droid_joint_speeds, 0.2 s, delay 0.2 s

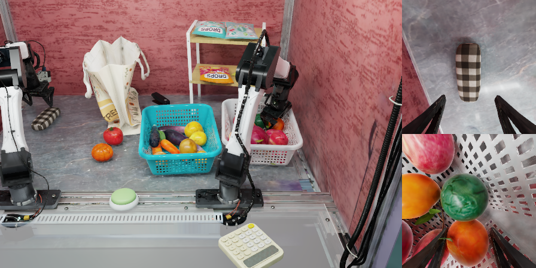R joints -31 115 84 -45 -11 -80, 387 -503 56, 30 1 -95, 73 -64 22, 74. L joints 15 132 120 -67 6 24, 484 411 95, 21 -5 -98, -18 -98 1, 85. Camera -861 -207 761, 86 -1 -52, -1 -100 0

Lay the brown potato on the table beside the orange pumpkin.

[0.11, -0.20, 0.44, -0.73, 0.10, 0.47, 0.24, 0.00, 0.00, 0.00, 0.00, 0.00, 0.00, 0.12]
